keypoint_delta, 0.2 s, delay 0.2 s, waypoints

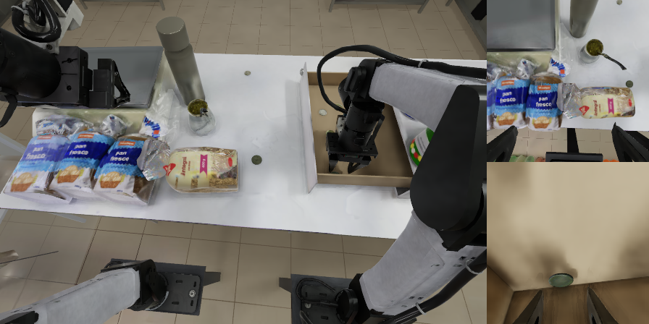R 230 517 235, 3 97 -26, 99 -7 -13, 40. L -240 253 244, 3 88 47, 100 -1 -6, 92. Camera 566, -3 90 44, 100 3 0

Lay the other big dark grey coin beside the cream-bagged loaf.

R496514493506500496498500499 L500500500500500500500499500
